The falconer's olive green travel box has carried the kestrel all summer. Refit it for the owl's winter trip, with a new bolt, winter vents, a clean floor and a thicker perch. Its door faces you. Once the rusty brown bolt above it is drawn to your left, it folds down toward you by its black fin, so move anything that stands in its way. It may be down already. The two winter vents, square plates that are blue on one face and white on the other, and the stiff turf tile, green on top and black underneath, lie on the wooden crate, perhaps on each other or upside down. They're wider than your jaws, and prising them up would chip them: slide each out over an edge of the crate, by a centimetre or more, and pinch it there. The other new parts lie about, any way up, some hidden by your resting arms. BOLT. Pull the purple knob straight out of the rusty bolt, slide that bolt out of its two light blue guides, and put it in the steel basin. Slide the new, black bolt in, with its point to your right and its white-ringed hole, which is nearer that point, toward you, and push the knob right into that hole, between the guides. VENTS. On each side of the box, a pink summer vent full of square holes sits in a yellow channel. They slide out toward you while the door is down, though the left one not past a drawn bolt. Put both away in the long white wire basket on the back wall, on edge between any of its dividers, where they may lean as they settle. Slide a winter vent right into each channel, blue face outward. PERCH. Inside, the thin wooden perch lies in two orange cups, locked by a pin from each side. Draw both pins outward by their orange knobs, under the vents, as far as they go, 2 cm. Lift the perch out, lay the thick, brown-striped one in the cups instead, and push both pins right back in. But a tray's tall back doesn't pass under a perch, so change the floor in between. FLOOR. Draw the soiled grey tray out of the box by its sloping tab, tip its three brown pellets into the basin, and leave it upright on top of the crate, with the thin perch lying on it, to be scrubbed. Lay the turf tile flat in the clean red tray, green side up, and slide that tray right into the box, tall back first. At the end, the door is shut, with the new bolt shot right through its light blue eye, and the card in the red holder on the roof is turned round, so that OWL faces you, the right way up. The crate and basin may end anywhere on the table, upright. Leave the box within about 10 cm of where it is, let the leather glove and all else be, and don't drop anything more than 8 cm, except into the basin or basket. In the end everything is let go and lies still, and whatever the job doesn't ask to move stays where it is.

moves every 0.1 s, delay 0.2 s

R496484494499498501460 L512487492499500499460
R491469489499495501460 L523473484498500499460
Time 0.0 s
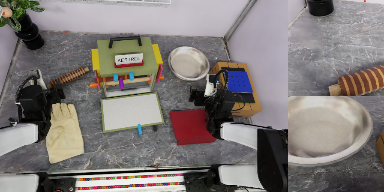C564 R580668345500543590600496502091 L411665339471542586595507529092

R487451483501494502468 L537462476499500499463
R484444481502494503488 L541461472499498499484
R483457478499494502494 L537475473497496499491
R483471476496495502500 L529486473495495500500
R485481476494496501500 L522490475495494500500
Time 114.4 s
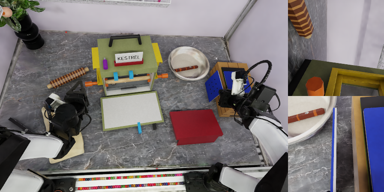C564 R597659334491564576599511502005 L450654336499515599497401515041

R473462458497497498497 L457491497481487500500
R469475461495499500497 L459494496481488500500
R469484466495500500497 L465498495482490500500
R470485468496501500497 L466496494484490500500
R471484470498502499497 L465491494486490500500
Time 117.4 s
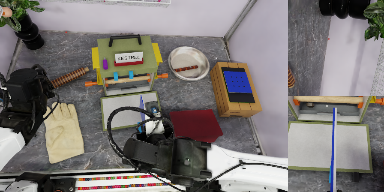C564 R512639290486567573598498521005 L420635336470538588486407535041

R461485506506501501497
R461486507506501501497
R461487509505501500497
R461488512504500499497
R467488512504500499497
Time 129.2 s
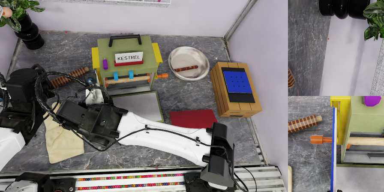C564 R472640314486561578598498519005 L420634336470537588486407535041

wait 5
R499499501
R499499503
R499499504
R498499506
R497499507
R497499508499499500497
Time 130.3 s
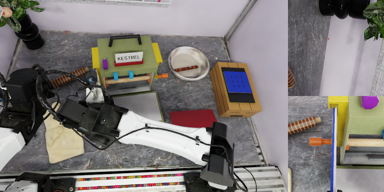C564 R472640315487561578598498518005 L420634336470537588486407535041

R498499508498499500497
R498499508
R498499508497499501497
R498498507
R499499504
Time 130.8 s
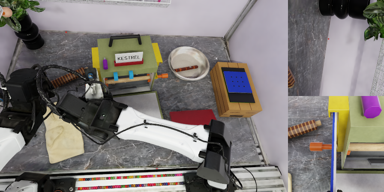C564 R471640318487561578598499517005 L420634336470537588486407535041

hold
hold
hold
R498500502498499500508
R497500505498498500500
R496501505498498500500
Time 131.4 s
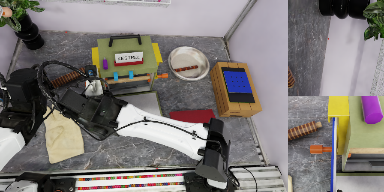C564 R470640319486562578598500517005 L420634336470537588486407535041

R497501505
R496501506
R496501506
R496501507
R496501507
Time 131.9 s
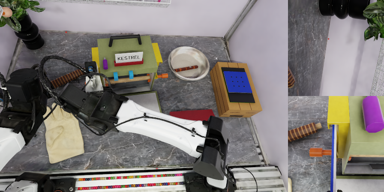C564 R470639322486563577598500518005 L420634336470537588486407535041

R496501507
R496501508
R496501508
R496502507
R497501507
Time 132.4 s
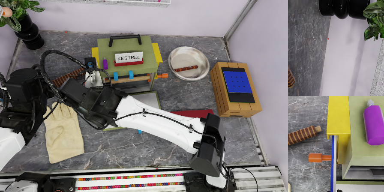C564 R470639325486563577598500518005 L420634336470537588486407535041

R497501508
R497501508
R496501509
R496501509
R496501508
